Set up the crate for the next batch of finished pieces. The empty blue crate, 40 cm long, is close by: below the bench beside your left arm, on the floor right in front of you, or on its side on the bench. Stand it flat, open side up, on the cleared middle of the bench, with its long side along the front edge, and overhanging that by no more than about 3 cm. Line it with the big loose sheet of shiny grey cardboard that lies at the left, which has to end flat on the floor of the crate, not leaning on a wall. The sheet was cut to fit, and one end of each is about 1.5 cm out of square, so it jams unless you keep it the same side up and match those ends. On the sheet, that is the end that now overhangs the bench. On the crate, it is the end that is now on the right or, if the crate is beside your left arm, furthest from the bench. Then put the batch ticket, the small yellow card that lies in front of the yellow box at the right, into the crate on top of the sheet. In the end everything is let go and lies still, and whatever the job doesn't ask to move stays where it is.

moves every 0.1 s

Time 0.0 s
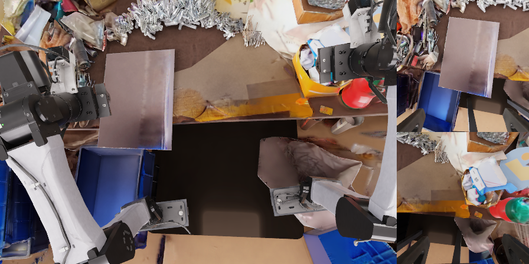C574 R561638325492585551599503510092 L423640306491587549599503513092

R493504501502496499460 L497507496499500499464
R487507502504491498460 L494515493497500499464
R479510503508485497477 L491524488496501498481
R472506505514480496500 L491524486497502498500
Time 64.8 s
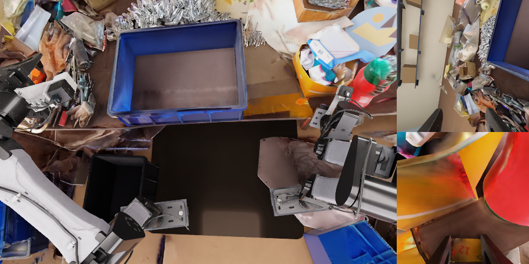C574 R582715325523563574594505467038 L409618316521540589518588456051

R495507495496498502507
R495507495497498502500
R495507495497498502500
R495507495497498502500
R495508495496498502500
R495507495497498502500
R496507495497498502500
R496507495497498502500
R496507495497498502500
R495501494497498502500
R494495492497498502500
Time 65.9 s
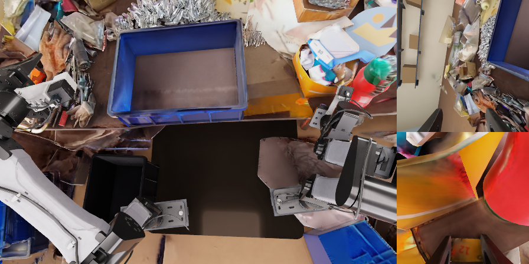C574 R582715325523564574594505467038 L409618316521540589518588456051

R489483490497497502500
R484473492498496501500
R471458500501492500500
R462445509503489499500
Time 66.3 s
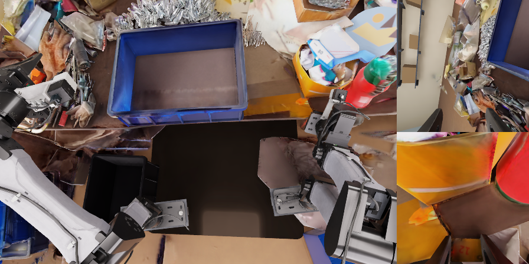C574 R573711319514569571597506475038 L409618316521540589518588456051

R458436516504488499500
R458432519504489498500
R458435518502490498500
R457437518502490498500
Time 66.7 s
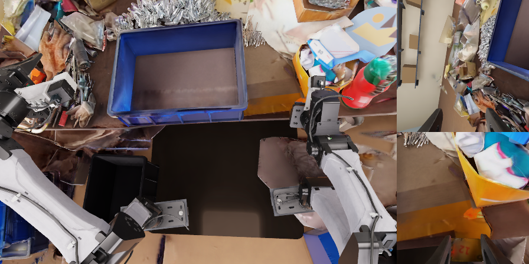C574 R555696322499571570600507494038 L409618316521540589518588456051

R458435523504491498500
R457435527504491498500
R454438530505491498500
R452439532506491499500
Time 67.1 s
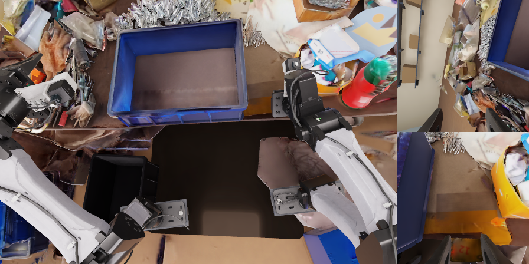C574 R538683327489575565599506510038 L409618316521540589518588456051

R456445531507493499500
R461451530507494499500
R464456528508495500500
R475461524509497500500
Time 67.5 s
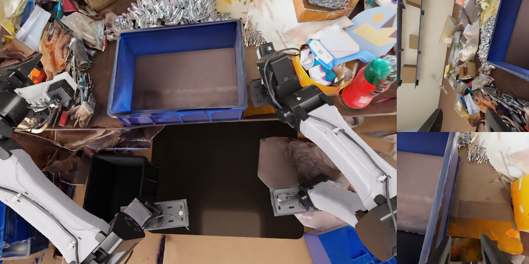C574 R524677332484578560598504521038 L409618316521540589518588456051

R473464525509497501500
R468465528509496501500
R459465531509495501500
R467466528510496502500
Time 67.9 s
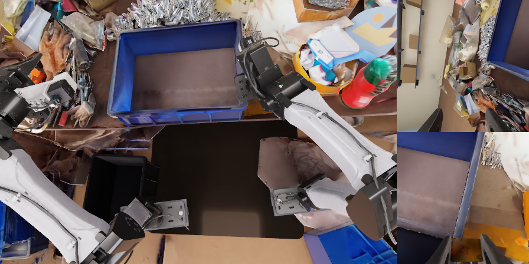C574 R513675335481580556596503528038 L409618316521540589518588456051

R468471528510497502500
R467475529509496502500
R458478532509495502500
R466477529509496503500
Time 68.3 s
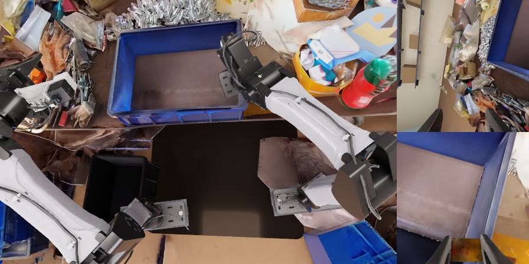C574 R504677338479582553594502534038 L409618316521540589518588456051

R468483528509496503500
R468489530508496503500
R462495533507494503500
R467491530508494504500
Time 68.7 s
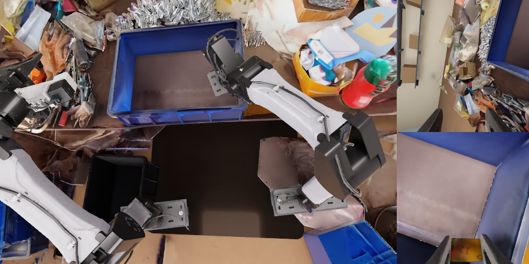C574 R497684341481586548593500537038 L409618316521540589518588456051

R467492531509494505500
R465493533510493506500
R459499537510492506500
R463494533510492507500
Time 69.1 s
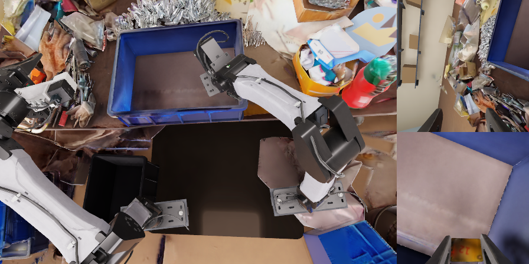C574 R492693343482588543591499541038 L409618316521540589518588456051

R465496533510492507500
R464497535510492508500
R461502538510492508500
R466497533510493507500
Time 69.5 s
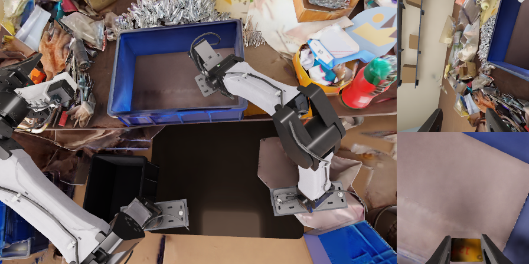C574 R487702346480590539589500545038 L409618316521540589518588456051

R468495531510493507500
R469490532511493508500
R468490534511493509500
R471492531510493508500
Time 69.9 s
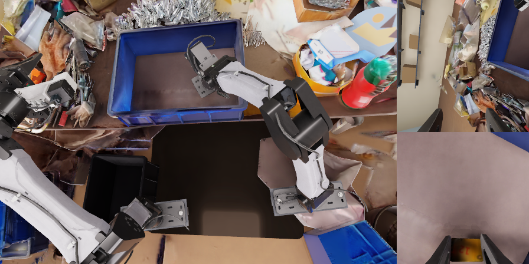C574 R483709348479591536588501548038 L409618316521540589518588456051

R474487529510494507500
R475484529511495508500
R476482529512495508500
R477483529511496508500
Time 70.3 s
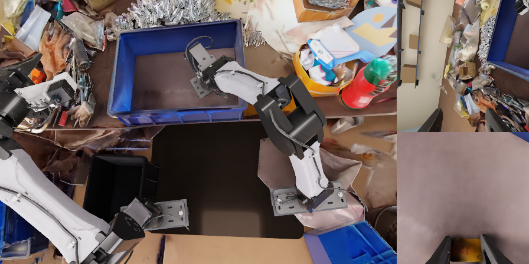C574 R482711349478591535587502550038 L409618316521540589518588456051

R477485529511496507500
R477488528510496507500
R478490527510495506500
R480492525509496506500
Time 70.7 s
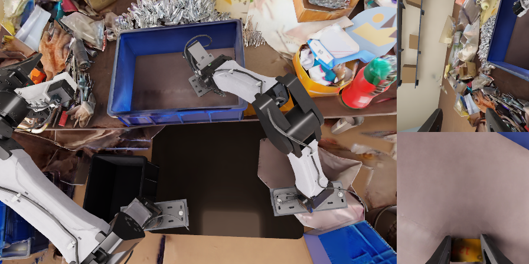C574 R480712350476591535586503551038 L409618316521540589518588456051

R481491524509496506500
R483491523509496505500
R483491522509496505500
R483491522509497505500
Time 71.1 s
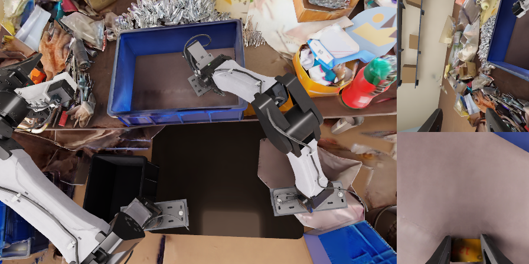C574 R479712351476590535586503551038 L409618316521540589518588456051

R484491522509497505500
R484491522509497505500
R486491519508497505500
R489491515507498504500
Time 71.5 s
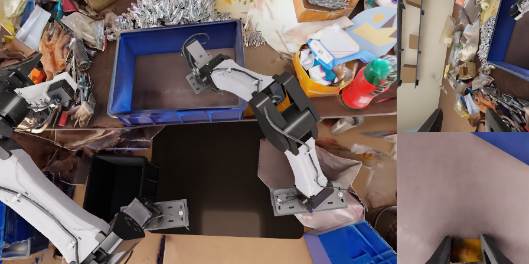C574 R477712354473589538584503554038 L409618316521540589518588456051

R493491511505499503500
R494491509504500503500
R495491508504500503500
R496491507503500503500
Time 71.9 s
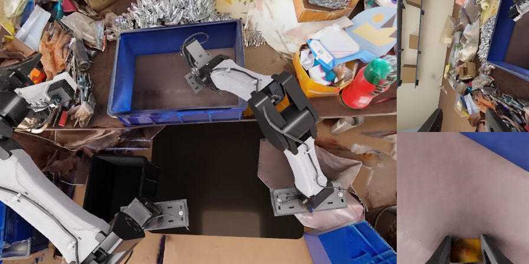C574 R476712355472587539584503554038 L409618316521540589518588456051

R497492505502500502500
R499493504
R499494503
R500495502
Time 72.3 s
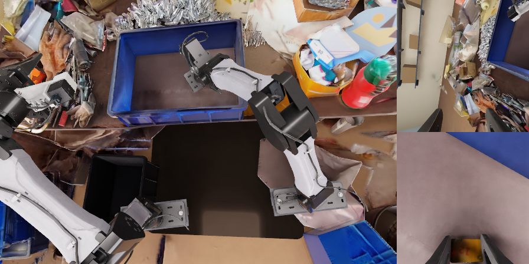C574 R475711356470587540584503554038 L409618316521540589518588456051

R500497500
R500497500
R500497500
R501498500
R501498500
R501498499
R500499499
R501499499
R501498499
R501499499500500500518
R500499499500500500518
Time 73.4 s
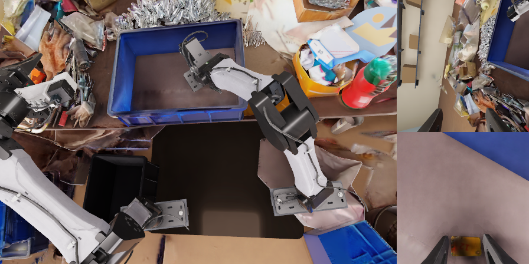C574 R475710356470586540584503555050 L409618316521540589518588456051

R501499499500500500511
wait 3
R504489494
R507479489
R511463483
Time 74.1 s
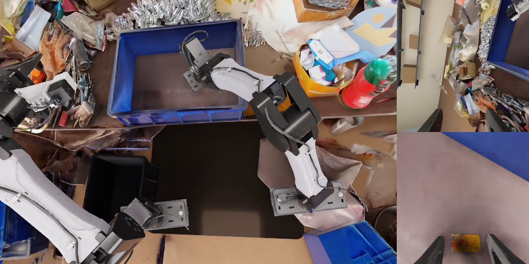C574 R475708355470586541584504555055 L409618316521540589518588456051

R515450479
R518440478
R522439477
R523439477497501497500
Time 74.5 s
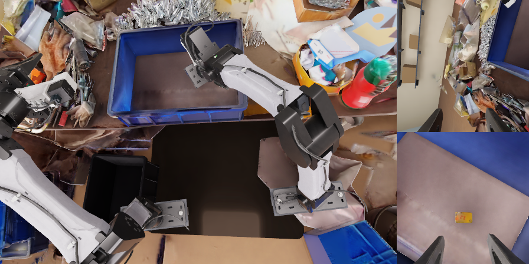C574 R479688350468585542584504555055 L409618316521540589518588456051

R522435479497501497500
R521432479498500498500
R524432478498501498500
R520456481497501497500
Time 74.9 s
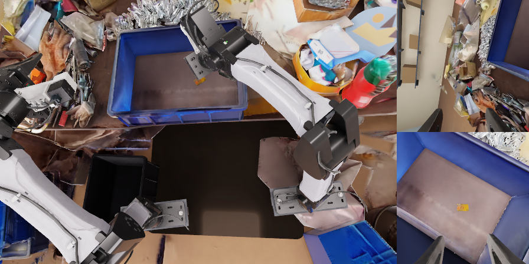C574 R483666347467584544583504555055 L409618316521540589518588456051

R516479486496501496500
R512499490495501496500
R509506494496501496500
R506503498498501498500
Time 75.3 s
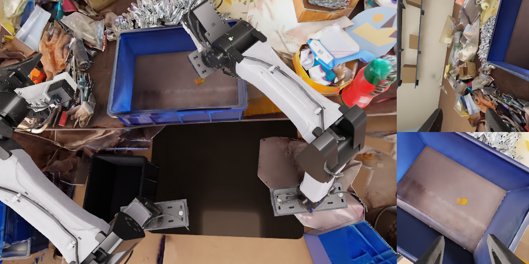C574 R485663344469586541583504555055 L409618316521540589518588456051

R505502500
R504501500
R503501501
hold
